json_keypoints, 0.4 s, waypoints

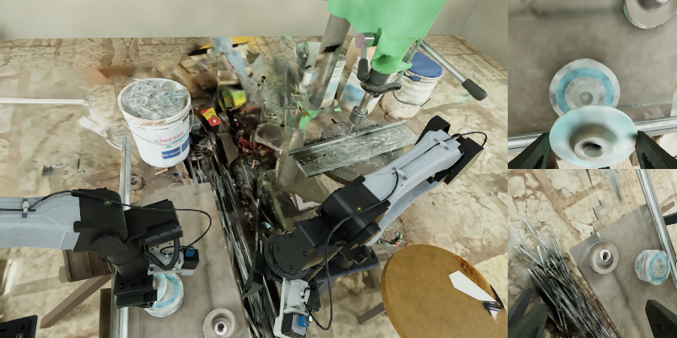R -83 -152 145, -18 49 -85, 45 81 37, 92. L 19 64 93, -11 -13 -99, -99 10 9, 79. Camera -229 -3 739, 59 -27 -76, -28 -95 13
{"right": {"points": [-60.9, -210.9, 247.2, -107.8, -197.7, 124.1, -57.4, -107.0, 165.2]}, "left": {"points": [31.7, 79.4, 211.5, -30.0, 69.4, 97.8, 67.9, 59.0, 88.5]}}

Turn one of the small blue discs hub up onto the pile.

{"right": {"points": [-68.6, -212.8, 237.7, -113.7, -204.4, 113.5, -63.3, -111.9, 152.0]}, "left": {"points": [24.1, 61.6, 197.2, -18.6, 68.9, 77.0, 67.3, 50.7, 77.5]}}
